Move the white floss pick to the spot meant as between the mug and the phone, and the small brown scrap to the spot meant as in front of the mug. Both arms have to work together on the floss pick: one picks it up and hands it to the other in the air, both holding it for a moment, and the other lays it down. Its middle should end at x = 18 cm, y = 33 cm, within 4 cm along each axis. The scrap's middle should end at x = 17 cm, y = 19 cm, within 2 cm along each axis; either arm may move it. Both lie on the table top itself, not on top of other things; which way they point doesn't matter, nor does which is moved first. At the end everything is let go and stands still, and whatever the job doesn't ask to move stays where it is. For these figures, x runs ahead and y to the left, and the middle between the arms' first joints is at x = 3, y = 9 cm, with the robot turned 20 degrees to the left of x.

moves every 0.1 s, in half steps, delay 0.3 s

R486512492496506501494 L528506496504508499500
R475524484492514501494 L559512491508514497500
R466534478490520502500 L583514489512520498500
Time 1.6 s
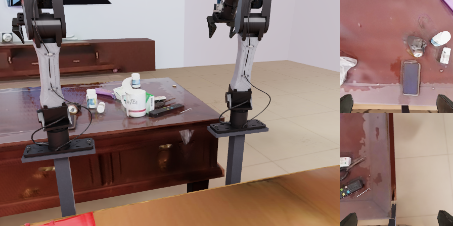C520 R552532575487589544596501527092 L381532524484588546595500532092

R479518484496520501500 L562500490515514499500
R484514485499524503493 L562502490514512497491
R479516482499524503493 L569512492513512495491
R471526479496526501500 L586518490512516493495
R482516485498522501500 L556508490511508494500
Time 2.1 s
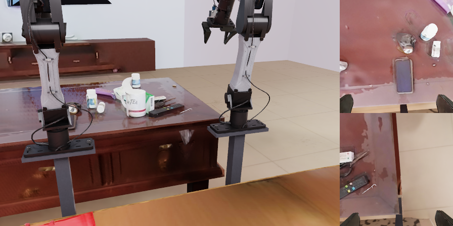C520 R546538572488592538597504522085 L391535522489586550598500522091

R484516487498524501494 L553510489511506494494
R482520485498526501494 L561518493511510496494
R473528480496528501500 L576524487511514496500
R484518487499524503500 L547512489508504497500
R485516488499526503493 L545514490508502497495
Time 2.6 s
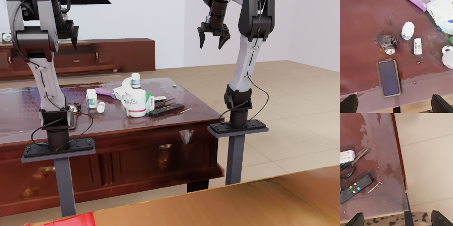C520 R541543568491593534599504513077 L404538521498583556599496510082

R481520488499526503493 L554520495509504497495
R472530482496526501500 L569528490511510496500
R481522490498522501500 L540516492509502497500
R482524492498524501494 L538518493509500497494
R478530491496524501494 L550522497512504498494
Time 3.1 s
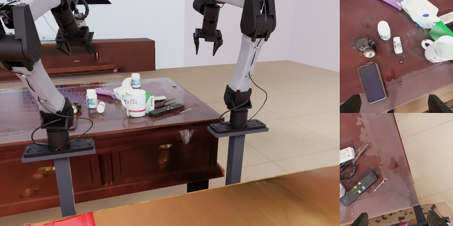C520 R535550564495596529600505500068 L421543519509579561600494493075

R471540485492526501500 L566532493512510498500
R482528492496522499500 L537522497508500499500
R482528492496524499493 L533524498508500497495
R478532491496524501493 L546526502511502496495
R472542487494526500500 L561536497512510498500
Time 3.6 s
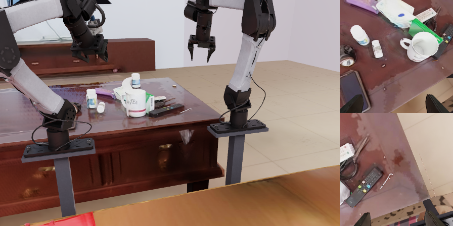C520 R529556560497597524599506489062 L435548517519575564598493480070

R482532492496520499500 L535526498508502499500
R482532492496522499494 L532528501510502498494
R478534491496522499494 L544534505511506496494
R472544487492524501500 L558546500512512498500
R482534492496520499500 L534536500506506500500
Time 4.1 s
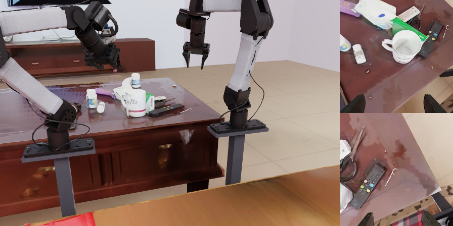C520 R525562557499598520597505478056 L446554517526571565595493470065

R483534489494522500493 L531542504507506502495
R478538487492522503493 L541546508510508498495
R473548484490524502500 L553560504511514500500
R480536486492518501500 L530548502506510504500
R480536486492518503494 L527552503507512506494
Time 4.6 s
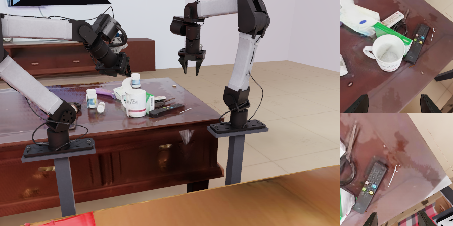C520 R521569555502599515594504466045 L458561518535564568591492460057

R476540486491520505494 L535554508511514502494
R474552482489522504500 L543574506510520505500
R481540483490518502500 L525560499505516507500
R484538485490518502494 L522562501505518507495
R483542487491520503494 L528562507509522501495
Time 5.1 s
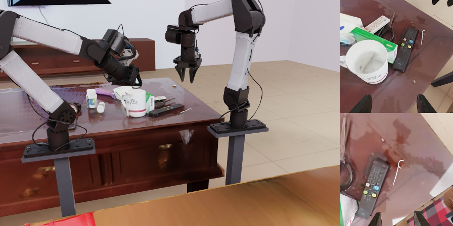C520 R516577553502599510589503455038 L468571520543558569587492452051

R482552485488520502500 L528580507506524504500
R487542483490516502500 L515572499501520508500
R489534487490516502493 L507558502502516506494
R492530490492514503493 L505544507504514501494
R493532492492512503500 L500548506503512503500
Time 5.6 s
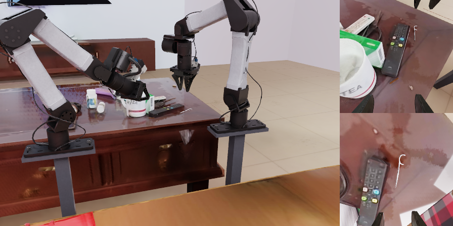C520 R514586551502600504584500445032 L474584522551554567581496441046

R497528491494510500500 L499546503499512504500
R495522493494510500500 L499536503501510504500
R496520495496508499500 L499528503501510502500
R496518495496508501500 L499526503501508502500
R498518494496506501500 L497524503501506502500
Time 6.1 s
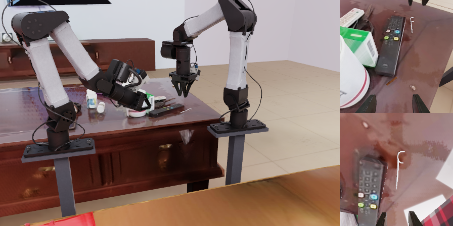C520 R513591550501600500580499440026 L476592523556551565576499435041

R498518494496506499500 L497524503500506500500
R499518496496506499500 L496522501
R499514496496506499500 L496518499
R499508496 L496512499
R499506496 L496506501
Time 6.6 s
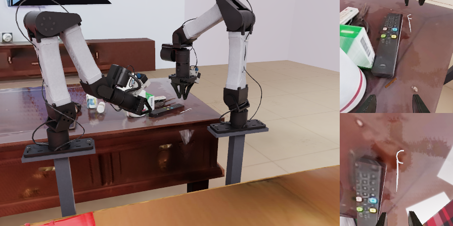C520 R512594550501600499578498437026 L477596524559550563573500432041

R499506498 L494504502
R499506498 L494502502
R499504498 L494502502
L496502499
hold
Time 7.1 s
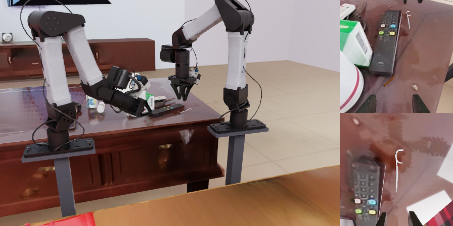C520 R512595550501600497577497436026 L477598524559551562573500431041

hold
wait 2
R503518501500500500492 L509508512
R504532501500500500492 L518514521
R508538499 L522518526
R508524497 L524500525
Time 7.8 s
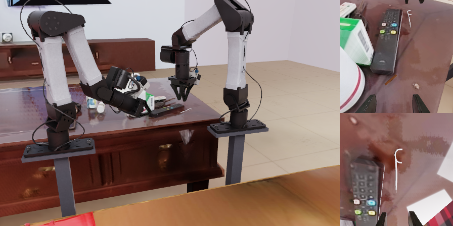C520 R512595549501600497576497435024 L476598524559551562573499431041

R506518500 L525490527505502496500
R503516503 L523494523505502496500
R503518503 L521498522505502496500
R505518502 L520500520
R505518502 L520498520
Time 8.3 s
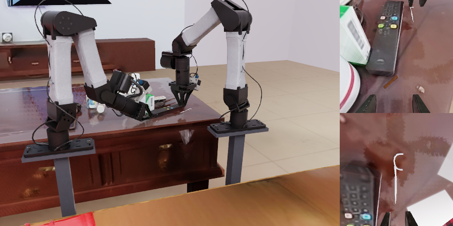C520 R512601549501600497576497435018 L478603527559553561573500431041

R505516502 L520498520
R505516502 L520496520
R505508502 L517492517
R505504502 L516488515
R503500503 L514488514
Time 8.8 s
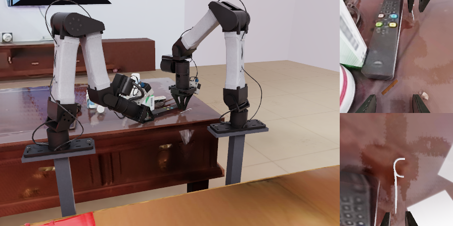C520 R512605549501600497576497435018 L479606528559553561572500431041

R503500503 L514488514
R503500503 L514488514
R503500503 L514488514
L510492509
L506496504
hold
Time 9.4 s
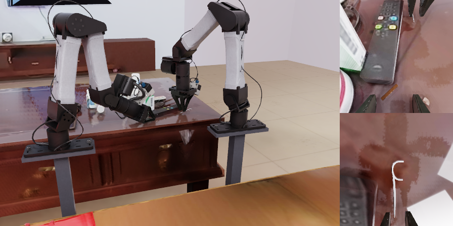C520 R513606549501600497576497435018 L480606529559552561572500431041

hold
hold
hold
hold
R501502502 L503506501
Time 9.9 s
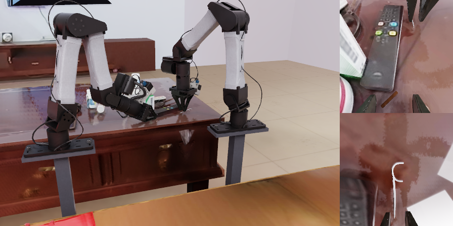C520 R513606549501600497576497435018 L481605530560551562572500431041

R501506502 L503512503
R500506500 L503510501
R502510499 L501510502
R502514499 L500512500
R502514499 L499514498
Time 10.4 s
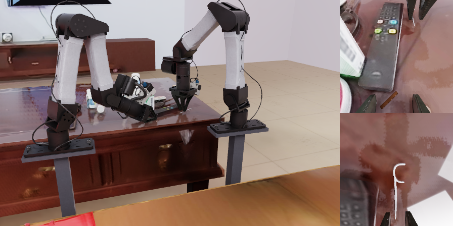C520 R513607550501600497576497435018 L481606531560551562572500431041

R501508497 L497514497
R501506497 L496514495
R501506497500502500495 L495514493497500503495
R501504497500502500495 L495514493497500503495
R503504497499502498493 L497514491497500503492
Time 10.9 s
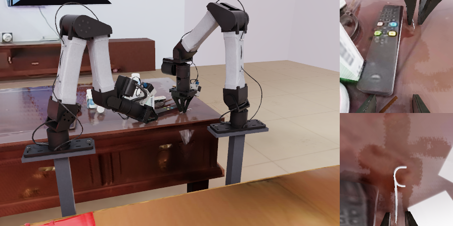C520 R513608550501600497576498435018 L482606531561549563572500430041

R505504496497502499494 L497512491495500504492
R505504496497502499495 L498512490495500504492
R505504496497502499495 L500512487495500504492
R503504497499500498495 L498512488495500504492
R503504497499500498495 L496512489494500502492
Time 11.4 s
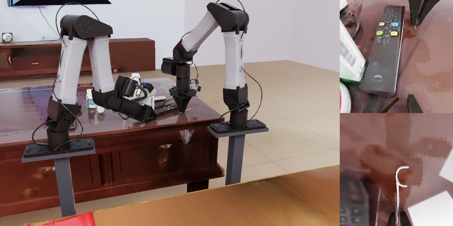C520 R512608550500600498576499435007 L482606532560549564573501431030

R503504497499500498495 L496512489494500502492
R503504497499500498506 L495512487494500502492
R503504497 L495512487494502502493
R505504496 L497510486494502502494
R503504497 L499512485494502502495
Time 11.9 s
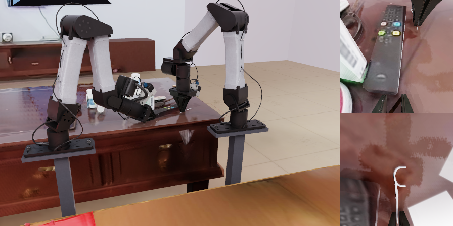C520 R512608550500600498576499435005 L482606532559549564573501432016

R503504497 L500508487496502499495
R503504497 L500508487496504501495
R505504496 L500510487
R503504497 L500508487
R503504497 L500508487
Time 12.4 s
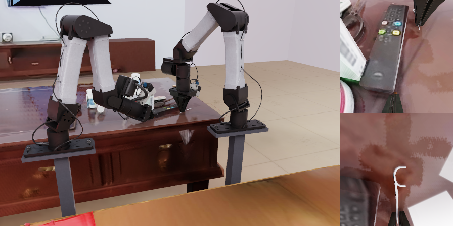C520 R512608550500600498576499435005 L482606533558549565574501433002

R503504497 L500508487498504501506
R505504496 L500506489
R505504496 L503504490
R503504497 L502504495
R503504497 L501504497
R503504497 L501504496
R503504497 L501504496
R503504497 L501504496
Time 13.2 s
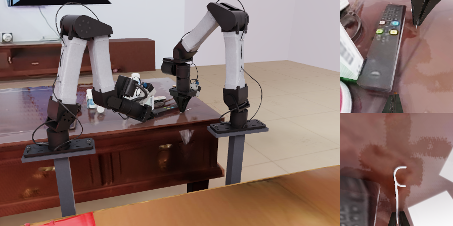C520 R512608550500600498576499435005 L482606532559549564573500432002

R503504497 L501504497
R503504497 L501504497
R503504497 L501504496
R503504497 L501504496
R503504497 L501504497
R503504497 L501504497
R503478497 L490476484489502510500
R503454497 L481450471481502518500
R498432501 L460440461479500518500
R477412519508500510500 L450440474488496513500
R469418526513500512500 L466442500499494504500
R472424523511500513500 L471454515509492497500
R476430517510500509500 L470466524513492495500
R476430517510500511500 L463478522512490498500
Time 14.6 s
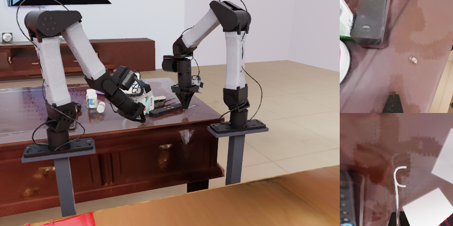C520 R515602547505600493576491435005 L473606518550573547570498428002

R475438518510500511500 L472474527514492497500
R478442515510500511500 L482476532516492496500
R478444515510500509500 L488480536516492496500
R478444515510500511500 L490484536515490499500
R478446515510500511500 L490486536515490499500
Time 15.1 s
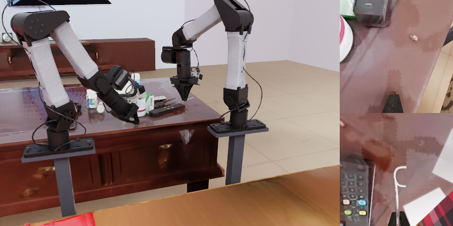C520 R514594548505600493576492435005 L468606515550575544570496428002

R479448512510500511500 L490488538515490499500
R479448512510502509500 L490492536513490502500
R479448512510502509500 L489494534511490502500
R481452513510502511500 L486494533511490502500
R483460511510500511500 L486494533510490503500
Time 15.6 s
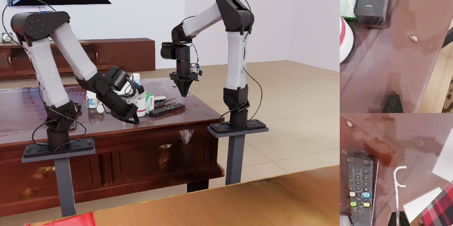C520 R514590549505600493576492435005 L468606515552573545569496428002

R484464510510500509500 L486494531510490503500
R484466510510500509500 L486494531510490503500
R484466510508500510500 L486494531510490503500
R484466510508500510500 L486494531510490505500
R486472507507500508500 L486494531510490505500
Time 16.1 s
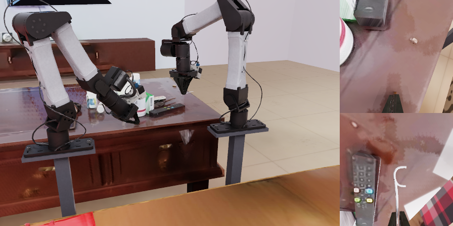C520 R514588549504600494576493435005 L469606515552572545569496428002

R491484503504500505500 L484494531510488503500
R496494499 L486494531510490503500
L484494531510490505500
L484494531510490505500
L484494531510488505500
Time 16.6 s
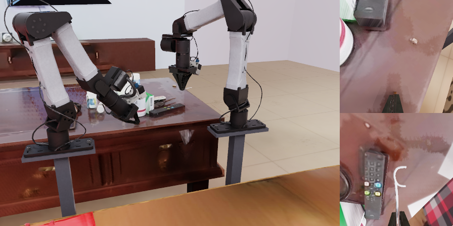C520 R512584550500600497576498435005 L469606515552572545569496428002

L484494531510488503500
L484494527508490504500
L484494527508490504500
L486494524508490505500
L489494521508490504500
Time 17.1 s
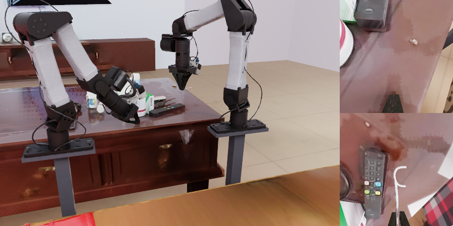C520 R512584550500600497576498435005 L469606516553572546569495428002

L490494519506492504500
L493494515505494502500
L499492509
L500494506
L504492505
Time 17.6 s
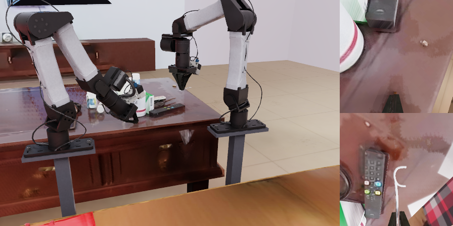C520 R512584550500600497576498435005 L467606518550572549571498430002

L503494503
L505492502
L505494502
L507494502
L507494502
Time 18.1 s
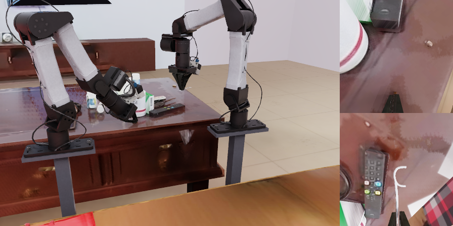C520 R512584550500600497576498435005 L466607519548572550572500431002

L506494500
L506494500
L508490499499502498516
L506488500499502498516
R492466495505492509500 L507458495493498492510
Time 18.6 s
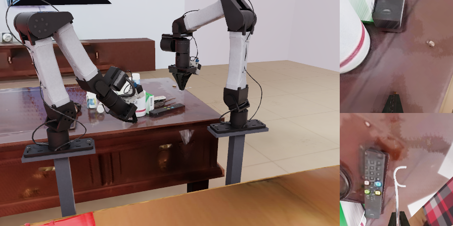C520 R512584550500600497576498435005 L466607519548572551573500431002

R483432489509482520500 L505428492484496485500
R459412475514476531500 L505400496476490475500
R439412461515470535500 L515382505472486464500
R428442450510470528500 L515394501471488462500
R428464450506474523500 L512408498471492462500
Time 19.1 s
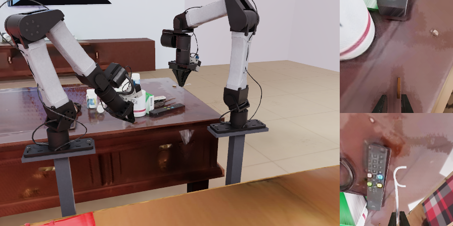C520 R510577549495600500578504437005 L462603517542579546575498434017

R433478456505480519500 L511422494474494465500
R429484462506484521500 L507424495475496467506
R427486463506486523500 L501424497475496467506
R426490461506486523500 L497426499477496466500
R426498461508486521500 L494430502479496465500
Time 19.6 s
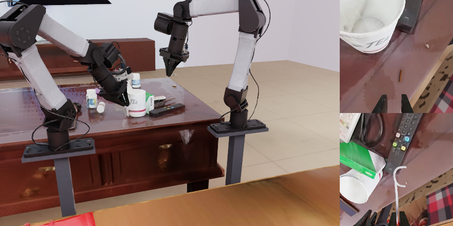C520 R497567540477597505586522454005 L458590518545581537582479446017

R427508463507488519500 L492434503479498467500
R428520467506488515500 L489438506480500469500
R459530481503494503500 L504452505488506473500
R460546485504494499500 L501458508488506474500
R448550485506490504500 L492458507484504474500
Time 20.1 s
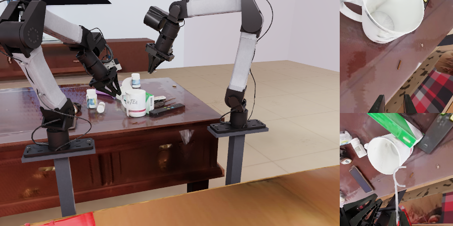C520 R478561531454589507583545468005 L449579519551582525584459464022

R433556480508488505500 L482456515483500472500
R461558487506492498500 L497462514493502475500
R460560489508490497500 L496464518495504474500
R449558493510490503500 L488464519488502473500
R438564489510486505500 L480466527486498473500
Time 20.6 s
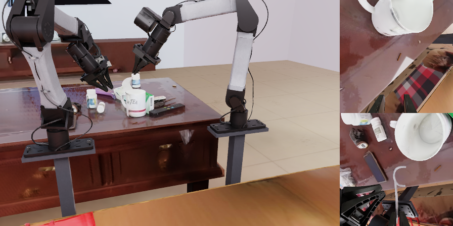C520 R464562525443582505579556477005 L442574520556581516582447477022

R461566491510488498500 L490470525495500476500
R469564496509490497500 L501472527498502477500
R470558498510490498500 L508474527498500477500
R471560498509490497500 L509478531497500480500
R480562499509490495500 L510480526497498480500
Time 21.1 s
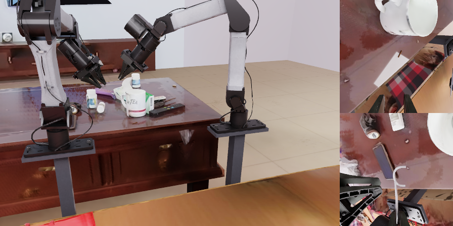C520 R451566522435576504575565484005 L436572523562578508579439488022

R485558499508492493500 L511478524499498481500
R489554500508492493500 L511480519500498483500
R489552500506492493500 L513480519500498483500
R489548500507492495500 L511480519500498483500
R491548499506494493500 L511482519500498483500
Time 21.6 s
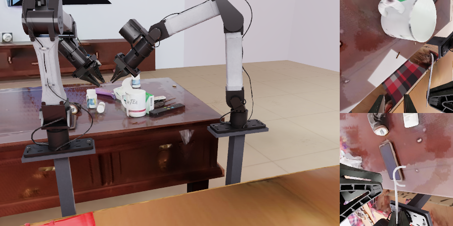C520 R444569521431572503572569489005 L434571527565576505576435493022

R490550497504492494500 L511482519500498483500
R495548498504494494500 L513482517503500484500
R500544500504494492500 L514482514503500486500
R506544498503496490500 L515482512505500485500
R506544498503496490500 L516482509505500485500
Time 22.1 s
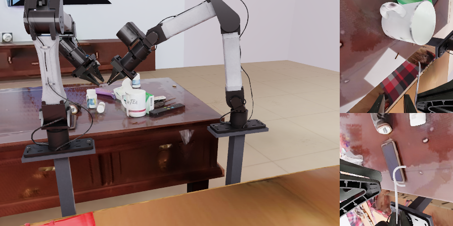C520 R441570521429570503570571492005 L433571528566575503575434497022

R506542500503496490500 L516484509505500485500
R506544500503496490500 L516484509503500486500
R506538500501496491500 L514486508504500488500
R504524501 L511488507504500492500
R503508501 L506494504
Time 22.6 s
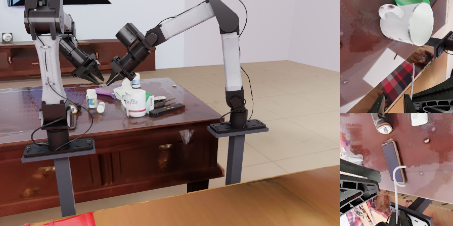C520 R440572521430571503571570493005 L433570529568573503573432497022

L503496501
hold
hold
hold
L513512502
